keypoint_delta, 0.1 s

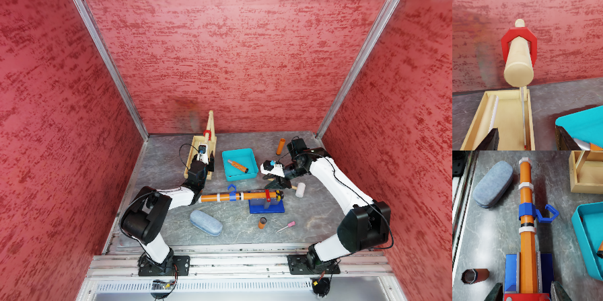R 170 682 391, -72 70 -2, -3 0 100, 42. L -99 702 567, 12 11 99, 99 2 -12, 49. Camera 888, 0 77 64, 100 0 0

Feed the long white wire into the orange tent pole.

R500500500500500495500500504 L498493517497484504487487500
